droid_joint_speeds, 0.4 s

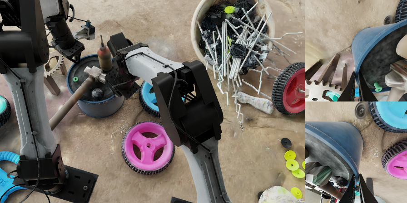R joints 44 137 100 -43 -14 69, 321 152 164, -5 28 -96, -42 -88 -24, 10. L joints 20 136 100 -59 8 45, 403 338 165, -4 -15 -99, -41 -90 16, 9. Camera -4 3 857, 43 2 -90, 26 -96 10

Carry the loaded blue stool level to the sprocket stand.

[0.01, 0.00, 0.00, -0.01, 0.03, 0.01, 0.73, 0.01, 0.00, 0.00, -0.01, 0.02, 0.02, 0.74]
